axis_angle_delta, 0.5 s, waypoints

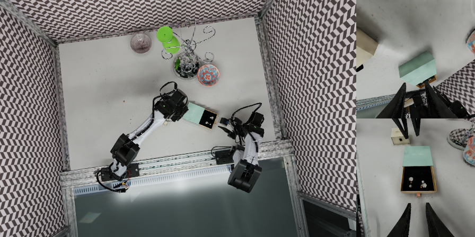R 170 -257 55, 39 65 -65, 85 -53 -1, 28. L 261 -72 76, -3 -43 -90, 58 -74 33, 37. Camera 82 -18 1495, 10 -1 -99, -14 -99 0

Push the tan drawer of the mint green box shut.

right position: 0.0 0.0 0.0; rotation: 0.15 0.96 -0.24 0.5; gripper: 2.9
left position: -0.2 -2.1 0.0; rotation: -0.39 -0.53 -0.76 6.1; gripper: 1.6
